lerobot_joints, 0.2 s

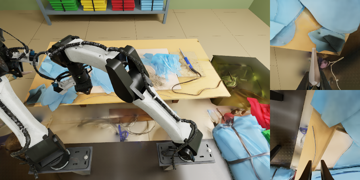R joints 55 147 137 -81 1 -53, 280 170 53, 0 -2 -100, 95 31 -1, 16. L joints 34 124 111 -78 0 113, 347 460 116, -1 -1 -100, -98 -19 1, 19. Camera -108 -19 586, 59 -5 -81, -6 -100 2
{"right_j1.pos": 55.4, "right_j2.pos": 146.7, "right_j3.pos": 137.2, "right_j4.pos": -81.3, "right_j5.pos": 0.6, "right_j6.pos": -53.1, "right_grip.pos": 17, "left_j1.pos": 33.7, "left_j2.pos": 123.7, "left_j3.pos": 111.0, "left_j4.pos": -77.9, "left_j5.pos": 0.0, "left_j6.pos": 112.5, "left_grip.pos": 20}

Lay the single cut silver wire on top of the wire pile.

{"right_j1.pos": 55.4, "right_j2.pos": 148.5, "right_j3.pos": 135.8, "right_j4.pos": -77.8, "right_j5.pos": 0.2, "right_j6.pos": -53.6, "right_grip.pos": 17, "left_j1.pos": 33.7, "left_j2.pos": 123.7, "left_j3.pos": 111.0, "left_j4.pos": -77.9, "left_j5.pos": 0.0, "left_j6.pos": 112.5, "left_grip.pos": 0}
